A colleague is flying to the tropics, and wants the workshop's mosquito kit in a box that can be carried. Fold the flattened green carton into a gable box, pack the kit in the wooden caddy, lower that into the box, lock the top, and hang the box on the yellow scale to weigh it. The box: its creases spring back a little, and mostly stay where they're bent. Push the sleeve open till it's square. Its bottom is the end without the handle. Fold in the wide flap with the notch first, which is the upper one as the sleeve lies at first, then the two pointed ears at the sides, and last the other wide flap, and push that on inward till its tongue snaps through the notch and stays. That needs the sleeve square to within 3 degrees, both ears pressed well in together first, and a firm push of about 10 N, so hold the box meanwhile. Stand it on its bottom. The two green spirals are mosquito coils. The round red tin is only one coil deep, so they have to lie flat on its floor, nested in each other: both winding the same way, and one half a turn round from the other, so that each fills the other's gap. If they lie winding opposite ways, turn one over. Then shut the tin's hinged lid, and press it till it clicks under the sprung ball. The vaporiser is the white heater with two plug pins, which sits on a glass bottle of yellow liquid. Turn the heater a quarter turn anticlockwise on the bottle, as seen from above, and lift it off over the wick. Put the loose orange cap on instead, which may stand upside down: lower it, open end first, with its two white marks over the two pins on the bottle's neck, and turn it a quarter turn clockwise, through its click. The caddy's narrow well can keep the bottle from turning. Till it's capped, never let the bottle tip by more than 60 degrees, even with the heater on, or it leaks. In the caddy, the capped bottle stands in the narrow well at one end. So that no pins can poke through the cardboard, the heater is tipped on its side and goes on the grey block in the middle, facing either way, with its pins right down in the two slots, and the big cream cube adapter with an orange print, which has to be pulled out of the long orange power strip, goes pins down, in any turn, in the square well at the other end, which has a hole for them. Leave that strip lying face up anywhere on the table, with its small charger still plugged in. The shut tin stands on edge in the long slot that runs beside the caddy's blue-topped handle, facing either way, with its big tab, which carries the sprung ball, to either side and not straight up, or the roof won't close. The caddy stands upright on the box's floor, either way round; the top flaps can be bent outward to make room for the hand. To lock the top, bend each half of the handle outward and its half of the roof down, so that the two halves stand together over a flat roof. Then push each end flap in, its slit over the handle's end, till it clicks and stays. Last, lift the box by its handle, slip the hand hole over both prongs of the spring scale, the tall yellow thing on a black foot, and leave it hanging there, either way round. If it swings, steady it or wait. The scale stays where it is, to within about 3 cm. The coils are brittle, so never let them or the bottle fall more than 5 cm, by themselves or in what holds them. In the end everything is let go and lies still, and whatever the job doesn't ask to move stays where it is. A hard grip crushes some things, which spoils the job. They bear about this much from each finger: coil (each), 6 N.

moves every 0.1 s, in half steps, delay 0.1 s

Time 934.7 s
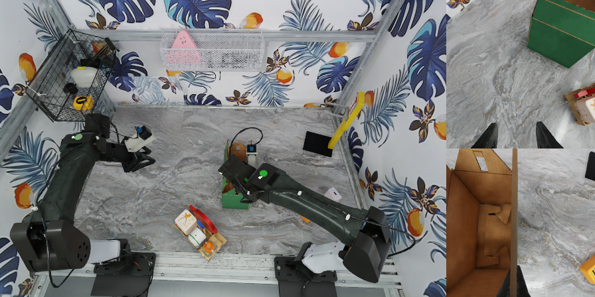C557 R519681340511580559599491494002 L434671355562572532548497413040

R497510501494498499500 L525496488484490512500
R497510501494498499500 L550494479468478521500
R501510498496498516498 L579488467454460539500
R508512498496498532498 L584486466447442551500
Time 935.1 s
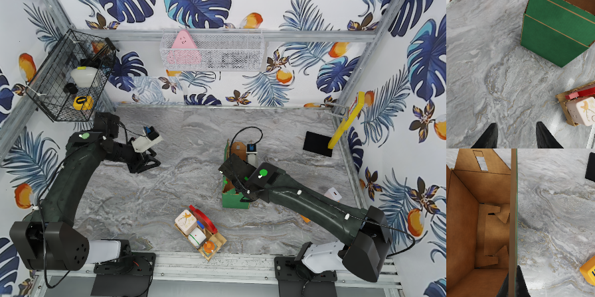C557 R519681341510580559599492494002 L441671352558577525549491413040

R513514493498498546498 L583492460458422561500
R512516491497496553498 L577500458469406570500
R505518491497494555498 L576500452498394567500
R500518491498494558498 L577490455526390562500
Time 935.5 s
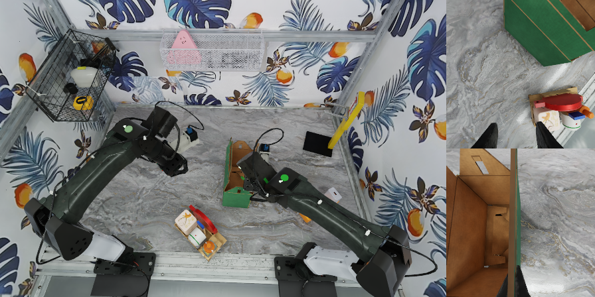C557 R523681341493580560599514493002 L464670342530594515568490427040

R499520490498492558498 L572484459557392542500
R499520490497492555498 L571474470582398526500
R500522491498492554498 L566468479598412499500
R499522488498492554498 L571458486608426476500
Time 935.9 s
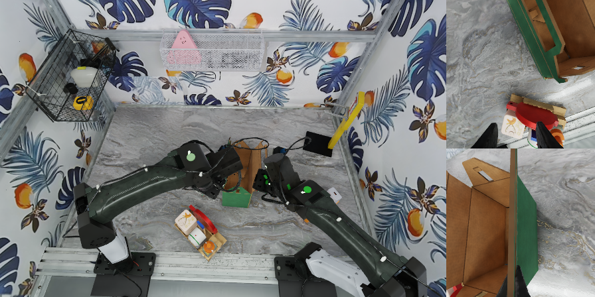C557 R525682341468572562589545493002 L483672328498593537589518458040

R500524487497492555509 L558462511599444467500
R500524487497492555500 L549472531589456466500
R499522486499492549533 L531492556566468474500
R496516486499492545533 L516502568547478484500
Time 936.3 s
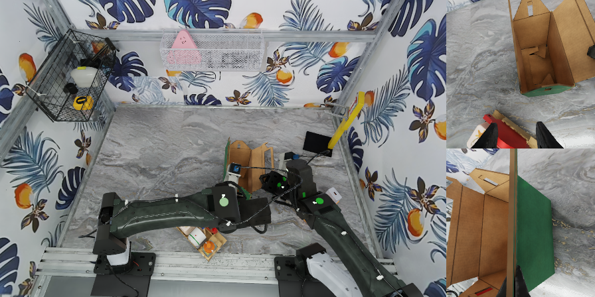C557 R528685341450559563573568494010 L494671323496573568597519486040

R487498491503492533518 L507494554533488490500
R481472501510492524500 L505482541526492494500
R497450489514492517500 L503478529522496496500
R516444475512496511500 L499478522521498500500
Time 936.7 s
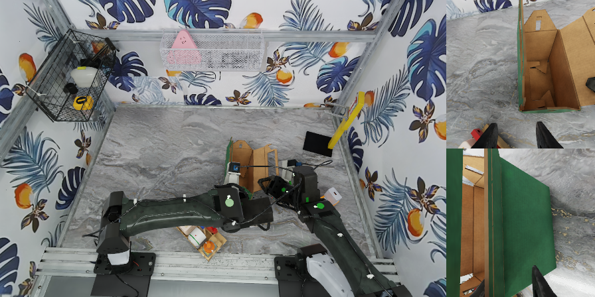C557 R528691339441556559563577490035 L496674328495567574599514494040

R533438461510498507500 L494480520519498503500
R535440451507494504500 L492478519519498503500
R530446453505492503500 L493480517516498504500
R523454453504490502500 L493484512512498502500
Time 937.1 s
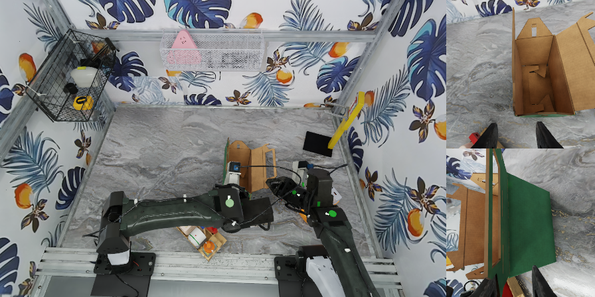C557 R535684335442552563560579491035 L496673329495564577599514494040

R505468462504488502500 L495488509508498502500
R493476471504488502500 L497492505
R487480482506488501500 L498496504
R490476490508492502500
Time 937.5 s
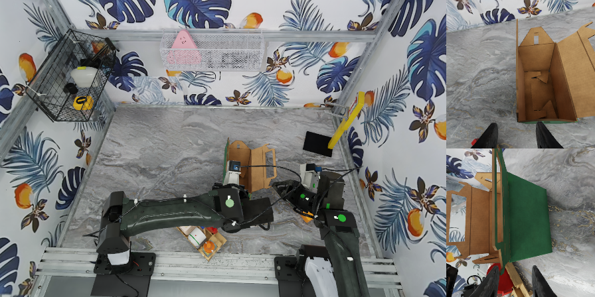C557 R538682331441552561560579491035 L496671330494560580599515496040

R489474494511492501500
R493472496511494501500
R494474499509496500500
R496482500507498499500
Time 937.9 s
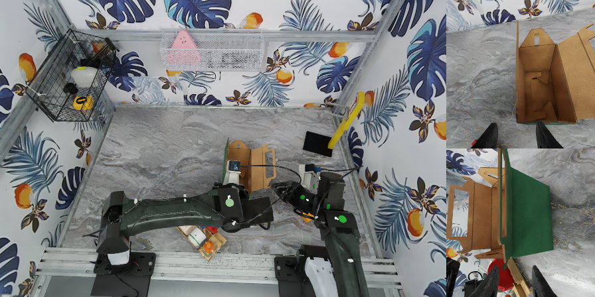C557 R538680330439551560560580494035 L496671331494560580599515496040

R497492501
hold
hold
hold
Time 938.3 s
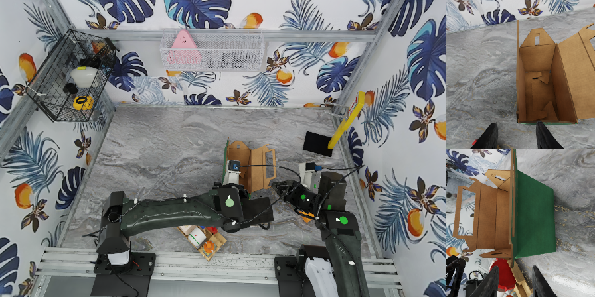C557 R537678330438550561560580496035 L495671331494560580599516496040

hold
hold
hold
hold
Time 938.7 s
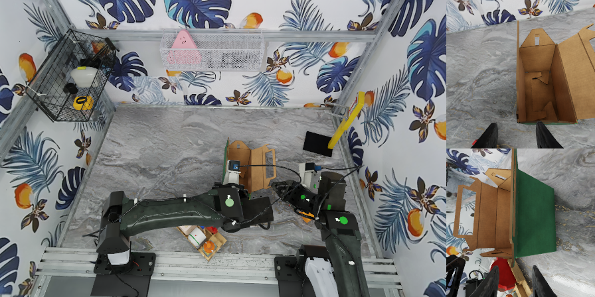C557 R537678330438550561560580496035 L495671331494560580599515496040

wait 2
L501510512487500500500
L497518526476500498500
L496530537473500499500
L501540537478502499500
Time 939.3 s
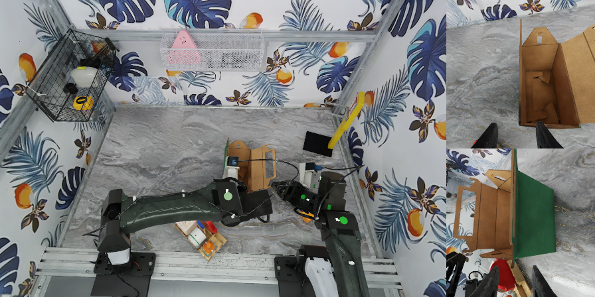C557 R537678330439550561560580496035 L494672334492564576599515497040

L508548532485506499500
L511554531489508499500
L509558530493508501500
L508550532496506500500
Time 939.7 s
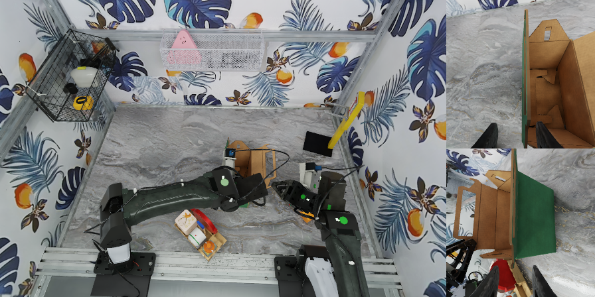C557 R537678330439550562560580496035 L493678340491570571599515497040

L512534520497506496500
L513524509499506497500
L512518499498506499460
L509514496498504499460
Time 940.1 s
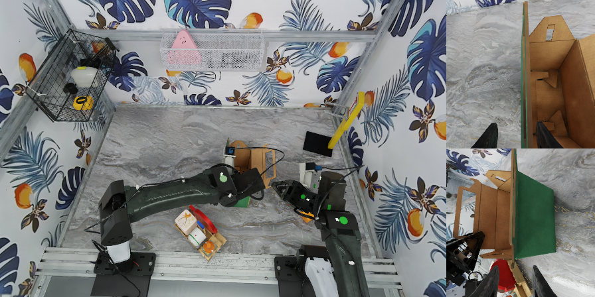C557 R537678330439550562560580496035 L493681344493570571599514496029

L506514494497504501482
L505514496
L505514496
L502514496
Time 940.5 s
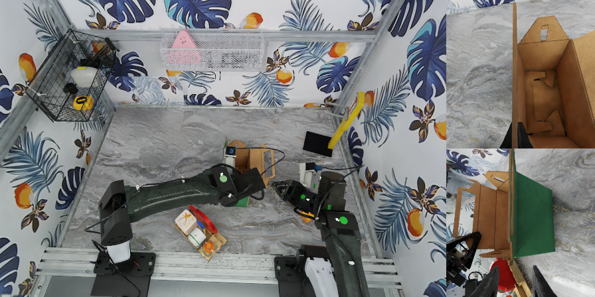C557 R537678330439550562560580496035 L493681344493570571599514495002

L495514497496500482498
L488516498497500464498
L486518497493500449498
L489520499491502441498
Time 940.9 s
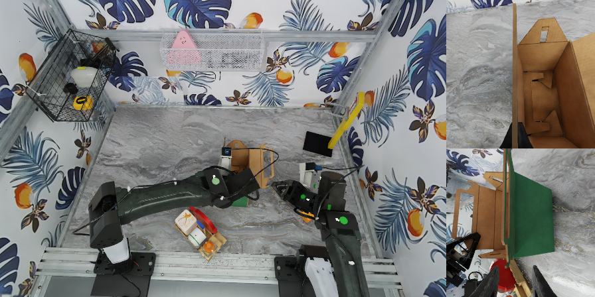C557 R537678330439550562560580496035 L491681344500569572600505495002

L500522500490502438498
L504524497489504435498
L504526497488504437498
L500526496490506438498
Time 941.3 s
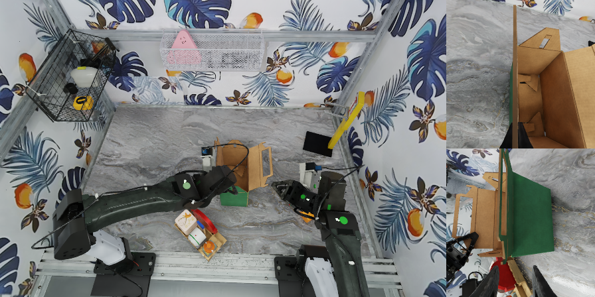C557 R537678330439550562560580496035 L488682345522566572596473496002

L497528496489506440498
L494530494490506442498
L497530494490506442509
L495532493490506442500
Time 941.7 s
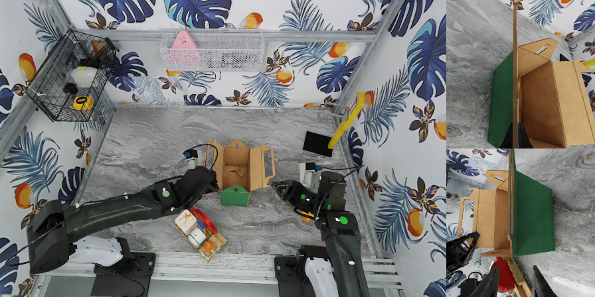C557 R537678330439550562560580496035 L486684345543556571581442496002

L496530491489508449534
L497526489489508453533
L507502490494506465518
L522464498502506467500
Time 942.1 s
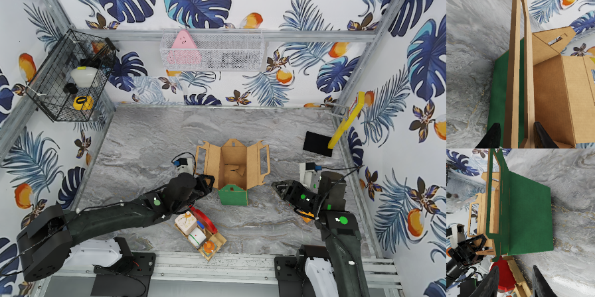C557 R537678330439550562560580496035 L482694344554552567569427501035

R489498465495486488500 L505436482507504474500
R479496430490474476500 L481430463507502479500
R453498402488454455490 L456424447506500485500
R435498392490442438490 L446430439503500490500
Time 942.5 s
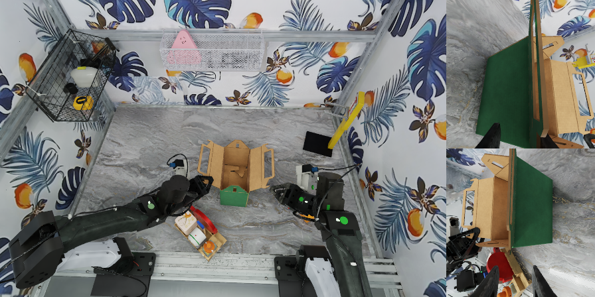C557 R534678325437555554565576499033 L480688341559545567561421499035

R420512405496438427489 L436454472507512522500
R422524431504446420494 L426478503511524551500
R412528462521458423494 L425490525516540577500
R398518483536462429500 L431478527519554583500
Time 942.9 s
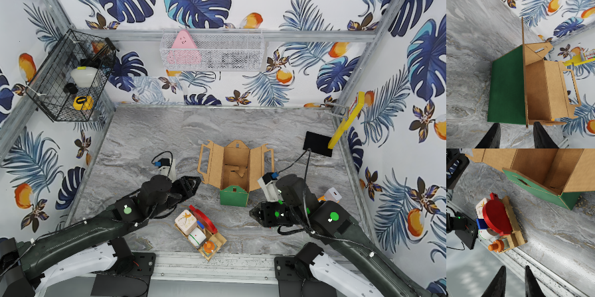C557 R514679306440577523579552534020 L469681339557549566569428494035

R381504493550466445500 L435474520520572581500
R368490500557466458500 L432480516518582580500
R375502501554470472500 L424480514518594571500
R384514501549472481500 L425474512519604562500
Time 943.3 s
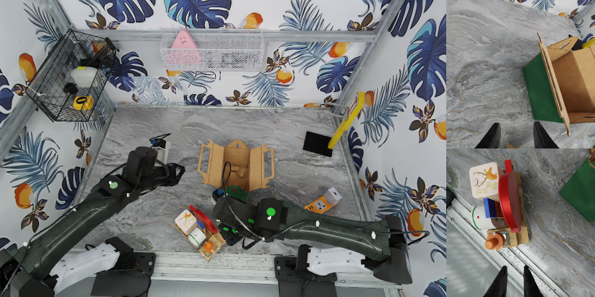C557 R492685298462590522575516564018 L455678348547567557588462472035

R430536512537484490500 L421468512527610546500
R466544520524494497500 L421462512533616531500
R489522524516502504500 L440462502534606516500
R498508521512502504500 L462460498536594506500
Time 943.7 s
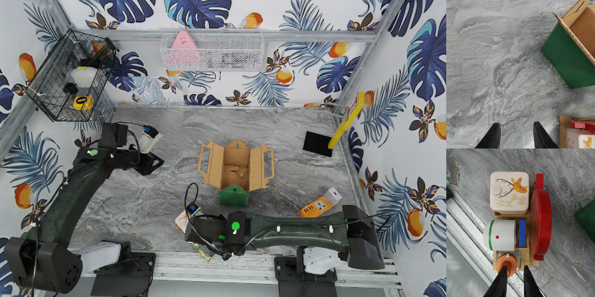C557 R481693297466589530568501573018 L436677356549577542576487436035

R497494519510502503500 L496462486529570497500
R500492516508502502500 L517464482522548493500
R504494514507502499500 L526466482515530492500
R507496513505502498500 L519466490511518492500
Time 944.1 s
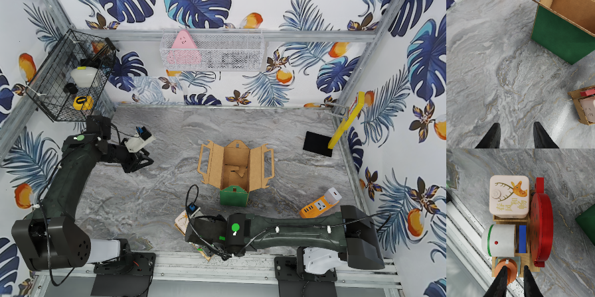C557 R480694297464587532568501573018 L431676356557576532554495416035

R506496510 L516466495509510491500
R505498507 L515468497507506490500
R504498505 L514474499507504492500
R504498505 L508482498503502495500
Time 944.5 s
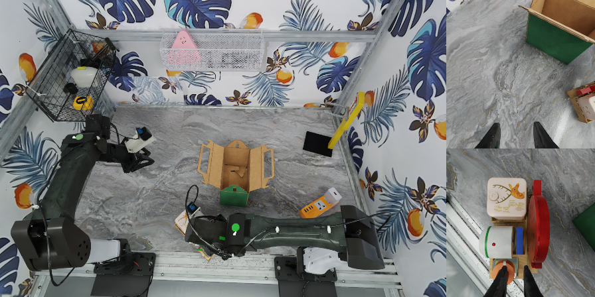C557 R480694298464587534568500573018 L433673355560573531549496413035

R504498502 L505486498
L503492499
hold
hold
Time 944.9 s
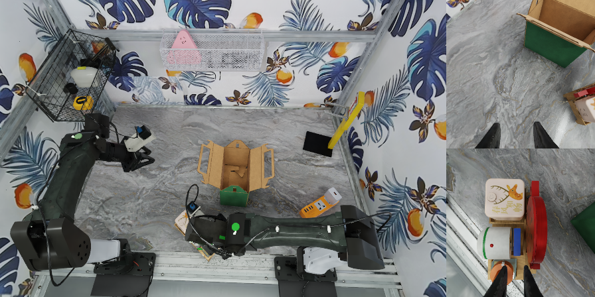C557 R480693299464587534568499573018 L434672355562572531548496413035

hold
hold
hold
hold
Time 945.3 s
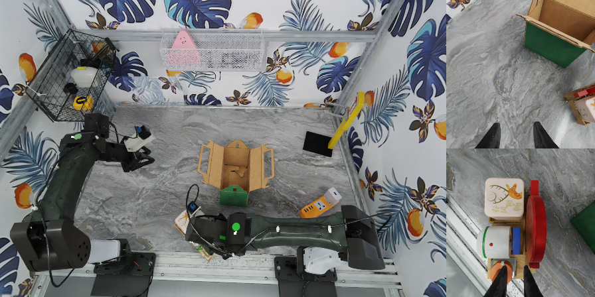C557 R481693299464587534568499573018 L434671355562572532548497413035

hold
R489500508
R478502515
R470502522
R458504523
R460502515
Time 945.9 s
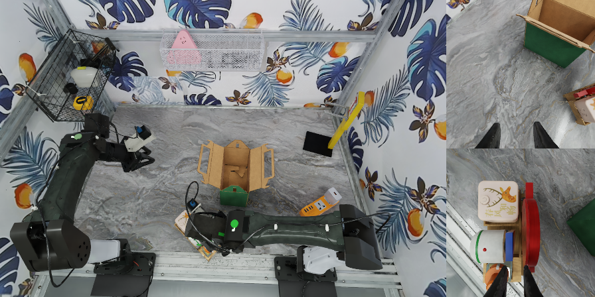C557 R480694302466587535569498572018 L434671355562572532548497413035

R459502512497496505500
R460504515499498506500
R457506516499500506500
R458504514498500508500
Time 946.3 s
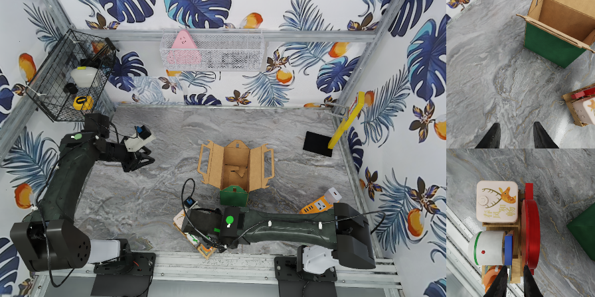C557 R479695303467588534569497573018 L434671355562572532548497413035

R462508511500500509500
R466504509501500512500
R466508509501500512500
R466508509501500512500
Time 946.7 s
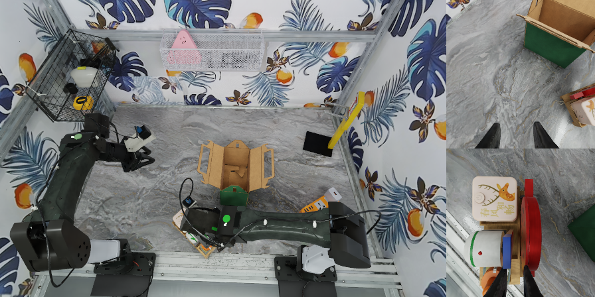C557 R478696304469589534569497572018 L434671355562572532548497413035

R468508508501500510500
R472510505501500507500
R473510504501500507500
R473508504501500507500
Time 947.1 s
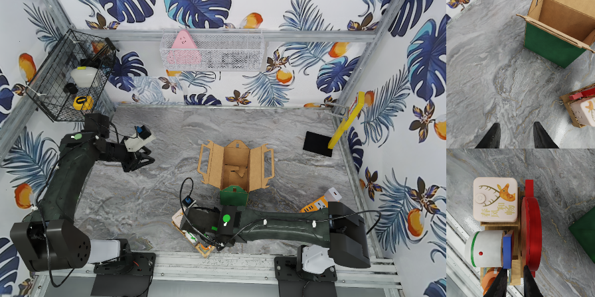C557 R478696304468588534569497572018 L434671355562572532548497413035

R475508505501500507500
R475508505501500507500
R475508505501500507500
R477506506501500507500
R485504503
hold
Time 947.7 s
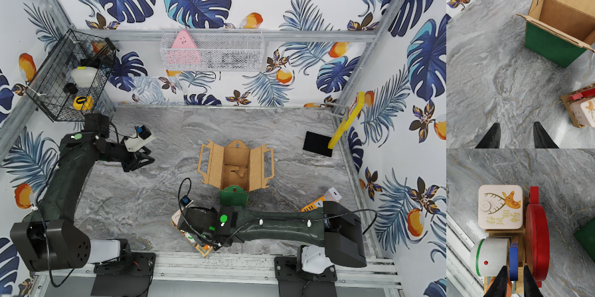C557 R474697305464587534569500572018 L434671355562572532549497413035

R506504497
R511506497498500495500
R511504497
R509506496
R508504498
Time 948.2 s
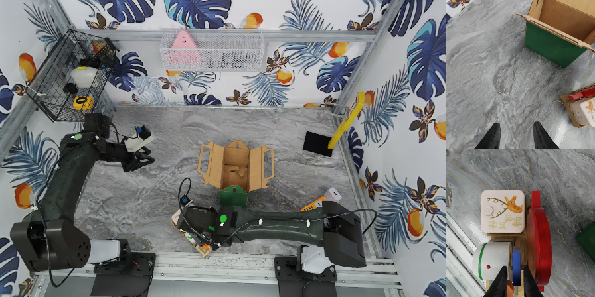C557 R473697305463586535569500572018 L434671355562572532549497413035

R506504497
R504502497
hold
hold
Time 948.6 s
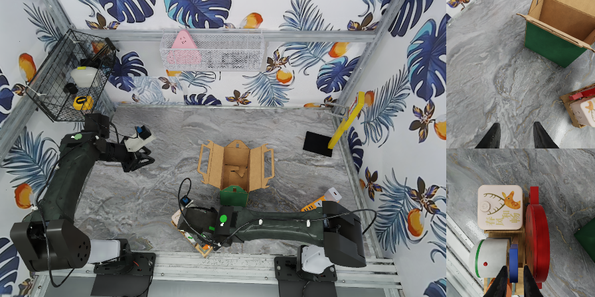C557 R474698305465587534569499572018 L434671355562572532549497413035

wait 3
R494498503
R490498506
R486498509
R483492511
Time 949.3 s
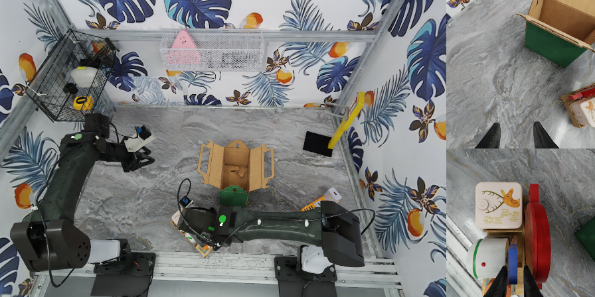C557 R475699305467588534569498572018 L434671355562572532549497413035

R477486513
R475482514502498505500
R475484512502498505500
R475486512
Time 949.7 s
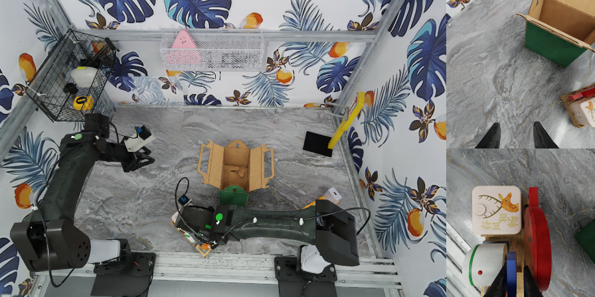C557 R473699306468588534570498572018 L434671355562572532549497413035

R480486507
R483486507499498506500
R485484503499498506500
R485484503501498507500
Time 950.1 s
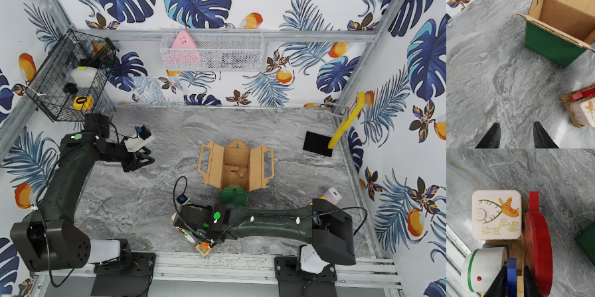C557 R472700307468588534570498572018 L434671355562572532549497413035

R485484503502498505500
R486484504502498505500
R487486502502498505500
R492492502
